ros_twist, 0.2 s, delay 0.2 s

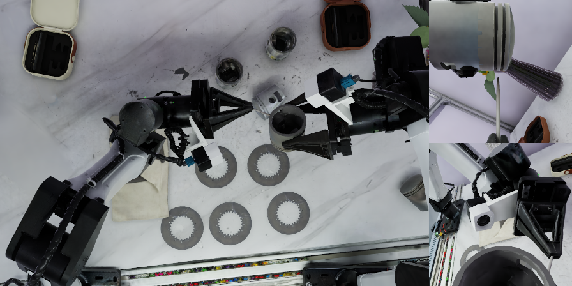R 330 -121 260, -12 93 -35, 92 -3 -39, 57. L 369 -56 197, 4 -99 15, -43 -15 -89, 2. Camera 274 12 865, 5 -2 -100, -1 -100 2

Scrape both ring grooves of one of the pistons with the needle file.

right_twist: {linear: {x: 0.002, y: 0.000, z: 0.002}, angular: {x: 0.01, y: -0.01, z: 0.00}}
right_gripper: {position: 0.017}
left_twist: {linear: {x: -0.002, y: -0.001, z: 0.000}, angular: {x: 0.00, y: 0.00, z: 0.00}}
left_gripper: {position: 0.000}
